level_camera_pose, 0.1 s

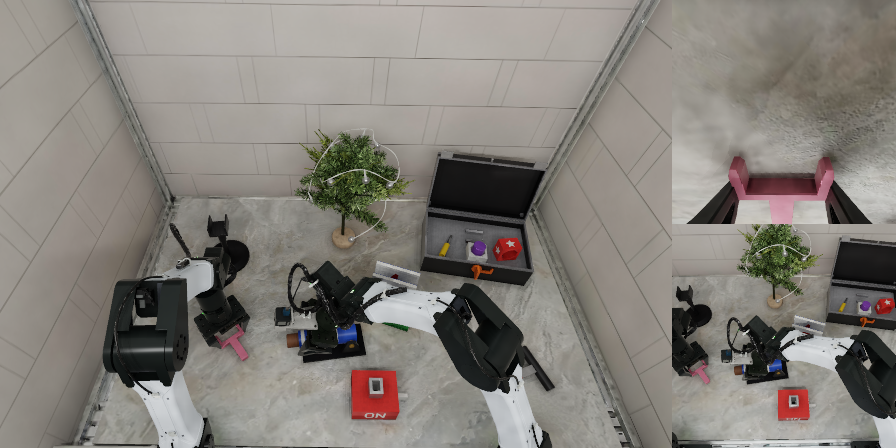R -70 872 390, -61 79 -7, 13 1 -99, 69. L -244 907 410, 8 99 -10, 77 0 63, 62. Camera 922, 1 76 65, 100 -1 0
R483718347439579493513501401069 L439727352508599490577500563062

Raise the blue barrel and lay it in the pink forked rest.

R483719347440579493513501401070 L439727352508599490577500563046
